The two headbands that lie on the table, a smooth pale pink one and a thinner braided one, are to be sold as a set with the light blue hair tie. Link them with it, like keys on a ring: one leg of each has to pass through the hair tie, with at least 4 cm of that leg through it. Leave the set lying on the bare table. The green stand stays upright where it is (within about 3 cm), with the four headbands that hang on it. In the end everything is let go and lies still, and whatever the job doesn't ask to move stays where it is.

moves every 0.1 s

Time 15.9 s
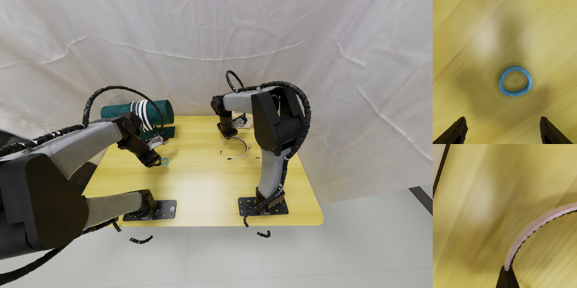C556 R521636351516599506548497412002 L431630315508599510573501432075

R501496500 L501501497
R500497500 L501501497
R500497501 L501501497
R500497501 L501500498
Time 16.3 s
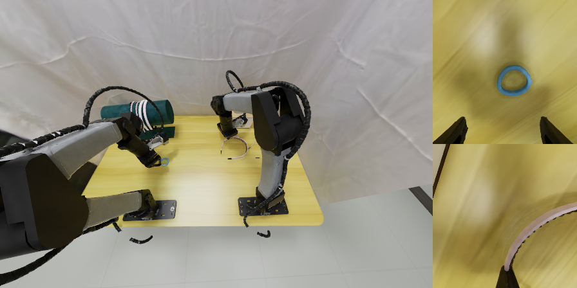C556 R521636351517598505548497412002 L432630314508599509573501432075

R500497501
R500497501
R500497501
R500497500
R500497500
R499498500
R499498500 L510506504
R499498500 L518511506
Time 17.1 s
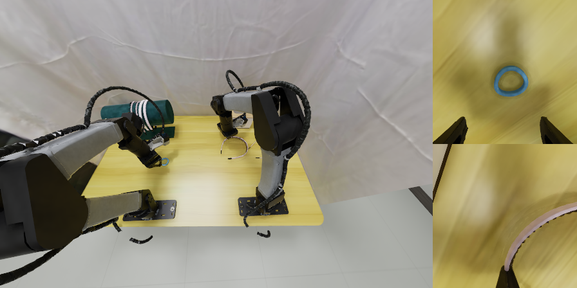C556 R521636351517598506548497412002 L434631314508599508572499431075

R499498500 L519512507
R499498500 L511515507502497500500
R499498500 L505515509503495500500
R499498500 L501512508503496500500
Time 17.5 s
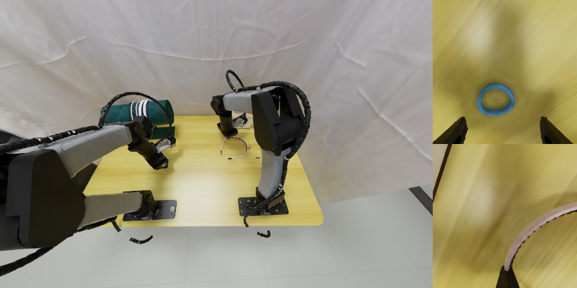C556 R521636351517598506548497412002 L438636313509599506572498431075

R499498500 L500511508503497500500
R499498500 L499510508503498500500
R499498500 L499511506503498500500
R499498500 L499508506
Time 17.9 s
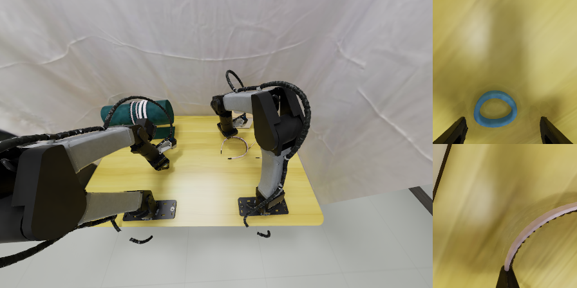C556 R521636351517598506548497412002 L438639314509599507573498432075

R499498500 L499507506
R499498500 L499507507
R499498500 L499510505
R500498500 L499510505
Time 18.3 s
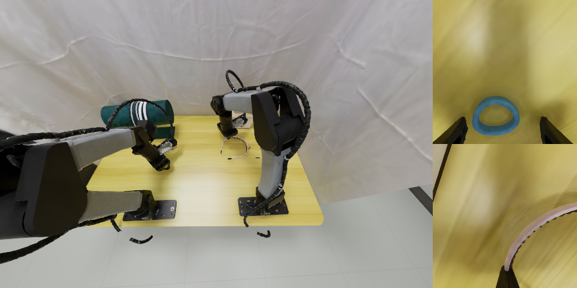C556 R521636351517598506548497412002 L438641314509599507573498432075

R500498500 L499507505
L499507505
L499507504
L499507505
L499507505
L499507504
L499507504
L499507505
L499507504
L499507505501500500460
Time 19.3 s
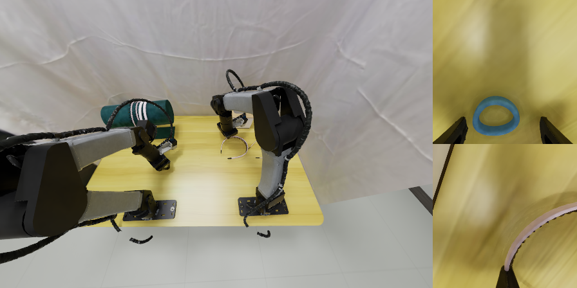C556 R521635351517598506548497412002 L438641315509599508573499432066

L499507505501500500460
L501506502500500500460
L500507500500499500460
L500507500500499500460
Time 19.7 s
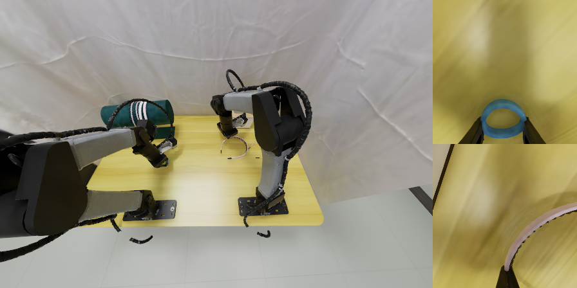C556 R521635351517598506548497412002 L438641315508599509573500432040

L500507500500499500460
L501498497
L501489495
L501479495
L500470498
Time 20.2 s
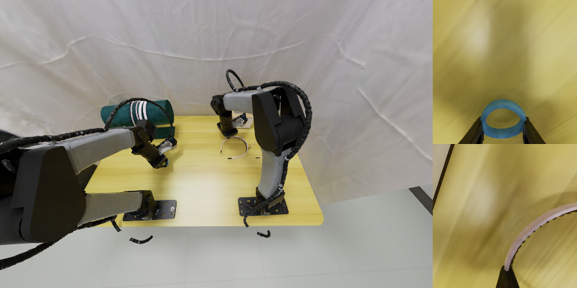C556 R521635351517598506548497412002 L438638314508599508573500432040

L499475503
L499483504
L500493501
L500494502
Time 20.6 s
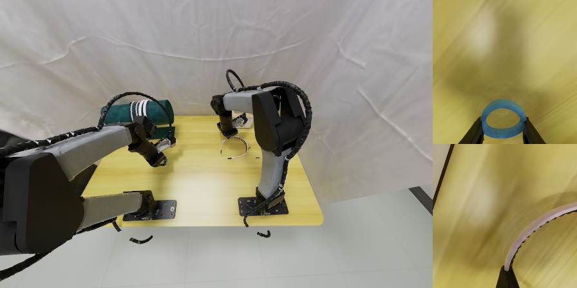C556 R521635351517598506548497412002 L438635314508599508573499432040

L499494504
L499494505
L499494506
L499494506
L499494506
L499494507
L499494506
L499494506
L499494506
L499494506
L499494506
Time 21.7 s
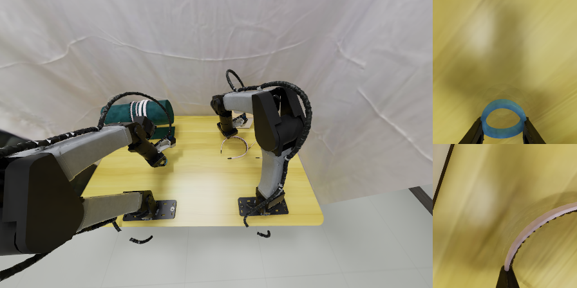C556 R521635351517598506548497412002 L438634313508599507573499432040

L499494506
L499495506
L499497504
L500499502
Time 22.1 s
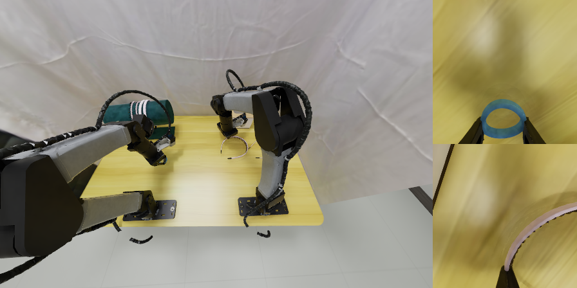C556 R521635351517598506548497412002 L438633314508599509574500432040

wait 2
L523496501502502496490
L546492502505505492490
L566489502507506489490
L572489502507504486490
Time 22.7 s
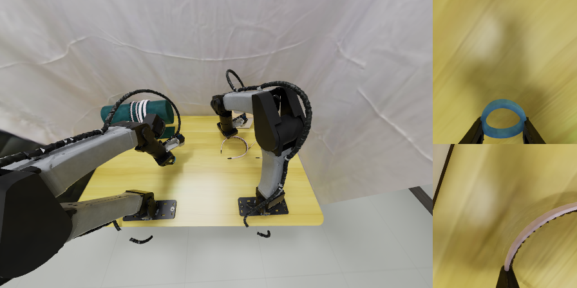C556 R521635351517598506548497412002 L452630314514598512567500426040

L572491503506502485490
L572492506506501484490
L571493508510504480490
L571494511514507476490
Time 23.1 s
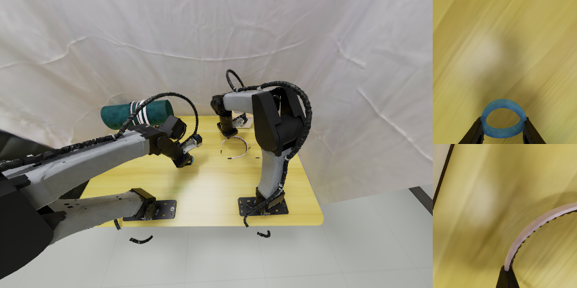C556 R521635351517598506548497412002 L474628313529594517560496420040

L566498512518511470490
L563501509521515466490
L561499510523518462490
L565493513526521458490
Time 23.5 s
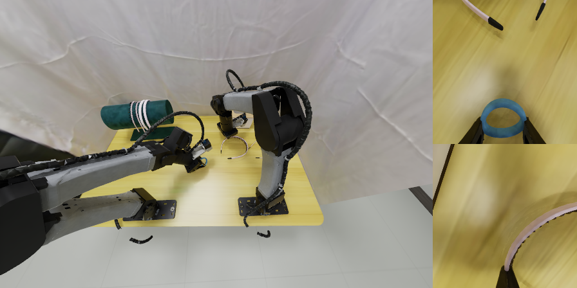C556 R521635351517598506548497412002 L490633312556579524547493412040

L566488514526523454490
L566486512526525453490
L554488510523520460490
L542492509521516467490
